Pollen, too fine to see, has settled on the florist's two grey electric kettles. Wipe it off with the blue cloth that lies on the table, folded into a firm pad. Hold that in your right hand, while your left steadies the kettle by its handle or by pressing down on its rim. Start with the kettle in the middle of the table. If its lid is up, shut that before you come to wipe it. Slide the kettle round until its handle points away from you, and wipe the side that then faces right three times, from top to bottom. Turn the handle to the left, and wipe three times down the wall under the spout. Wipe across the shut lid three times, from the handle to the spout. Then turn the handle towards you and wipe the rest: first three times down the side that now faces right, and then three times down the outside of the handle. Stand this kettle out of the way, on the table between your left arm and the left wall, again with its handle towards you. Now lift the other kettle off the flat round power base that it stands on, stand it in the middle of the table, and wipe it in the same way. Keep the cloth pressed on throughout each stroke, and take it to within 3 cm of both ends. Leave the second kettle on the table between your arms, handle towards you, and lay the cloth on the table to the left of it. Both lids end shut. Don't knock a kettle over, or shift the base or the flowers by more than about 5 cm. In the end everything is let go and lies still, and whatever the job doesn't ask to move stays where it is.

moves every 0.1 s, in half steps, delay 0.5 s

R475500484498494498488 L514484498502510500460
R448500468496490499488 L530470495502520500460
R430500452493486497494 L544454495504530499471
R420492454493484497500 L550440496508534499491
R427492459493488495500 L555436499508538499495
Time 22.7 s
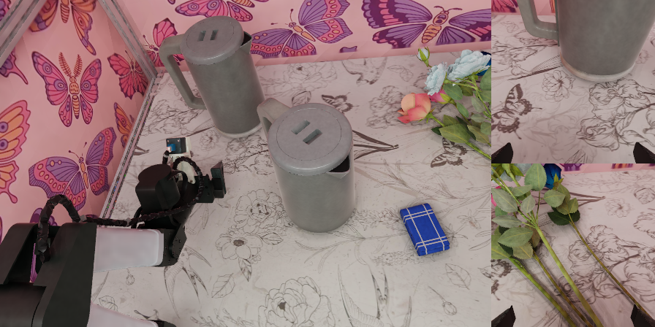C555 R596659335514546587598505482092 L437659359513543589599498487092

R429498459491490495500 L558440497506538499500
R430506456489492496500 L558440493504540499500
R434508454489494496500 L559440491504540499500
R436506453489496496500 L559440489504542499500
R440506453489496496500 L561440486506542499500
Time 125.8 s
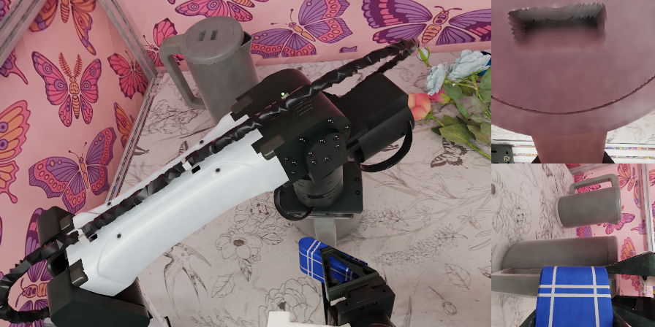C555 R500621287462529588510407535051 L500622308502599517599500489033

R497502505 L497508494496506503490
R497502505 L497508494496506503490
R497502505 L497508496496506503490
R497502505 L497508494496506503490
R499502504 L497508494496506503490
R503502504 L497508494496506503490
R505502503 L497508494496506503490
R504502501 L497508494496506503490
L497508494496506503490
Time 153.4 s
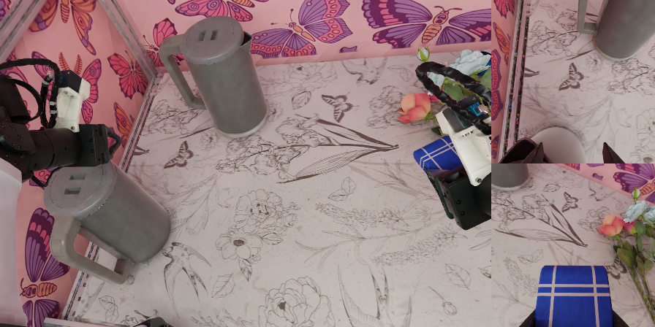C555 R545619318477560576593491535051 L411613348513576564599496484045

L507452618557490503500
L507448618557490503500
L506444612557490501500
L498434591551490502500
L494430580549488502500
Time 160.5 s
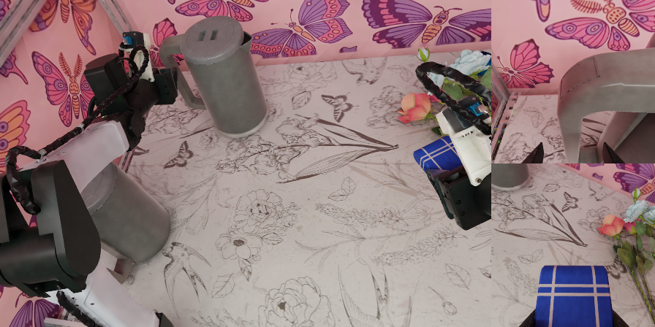C555 R545619318477560576593491535052 L426626403517535592598499482045

L500532526
L499530520
L498528514
L497526509
L497526509
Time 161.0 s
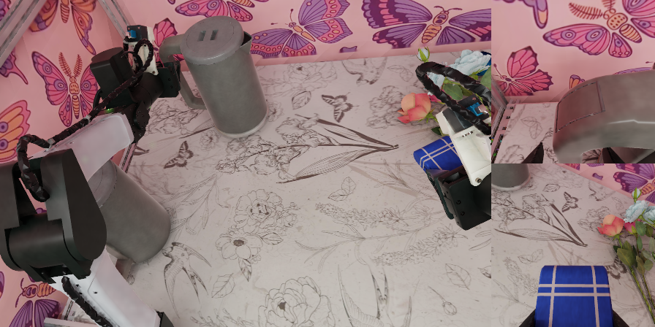C555 R545619318477560576593491535052 L426626407518534592598500481045

L497526509
L497526509
L497526509
L497524509
L499518506
L498506502
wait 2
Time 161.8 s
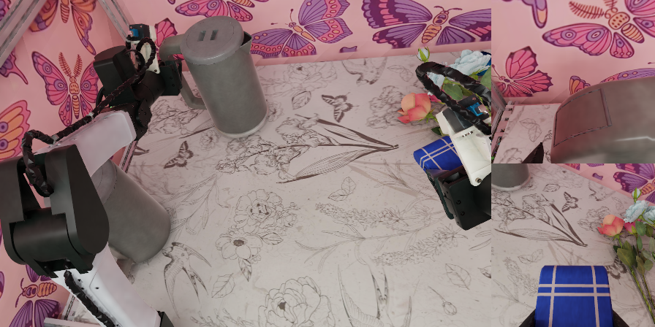C555 R545619318477560576593491535052 L426628409517534592598500482045

hold
L500498502500502500460
L500498502500502500460
L500498502500502500478
L500500502500502500483
L500500502500502500483
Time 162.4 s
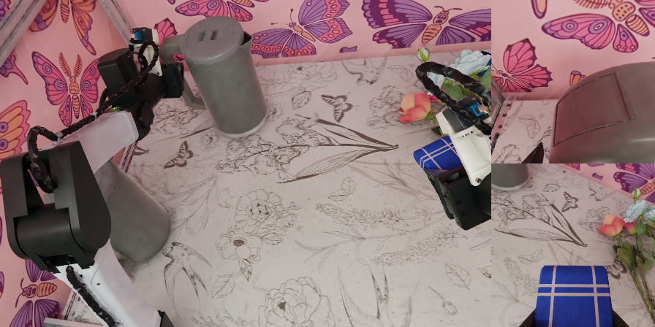C555 R545619318477560576593491535052 L426630409517536592598499482045

L500500502500502500483
hold
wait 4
L502460502510502496490
L505422505517502495490
L507386509525502492490
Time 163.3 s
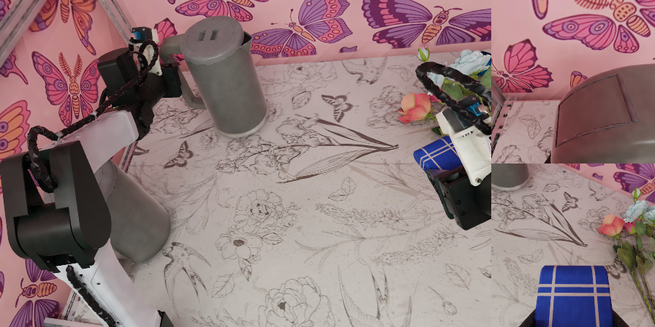C555 R545619318477560576593491535052 L426630409517536592598499482018

L510350511533504491490
L510352511535504490490
L510356511537502488490
L510358511539502488490
L510358511541502487490
L508358511541502487490
L508358511541502487490
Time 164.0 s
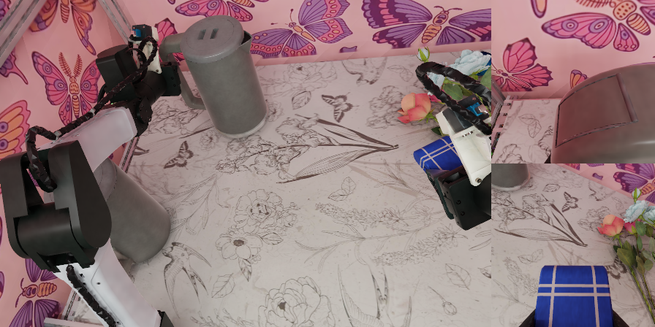C555 R545619318477560576593491535052 L426630410517539591598499482018

L508358511541502487490
L508358511541502487490
L508358511541502487490
L510360511539502488490
L509364509539502488490
L509378505535502490490
L506390501533502493490
L506396501531502493490
L504398501531502493490
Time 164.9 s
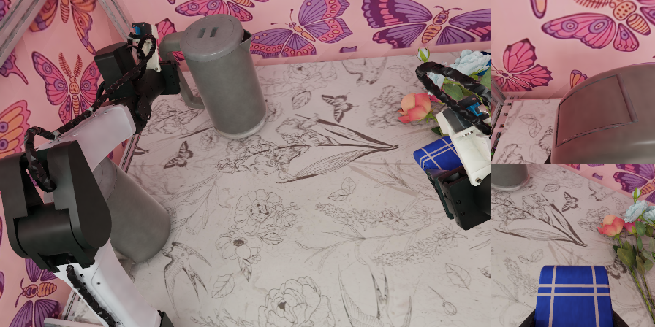C555 R545619318477560576593491535052 L426628410517538591598499482018

L506398501531502493490
L506398501531502493490
L506398501531502493490
L504398501531500493490
L504398501531500493490
L506398501531500493490
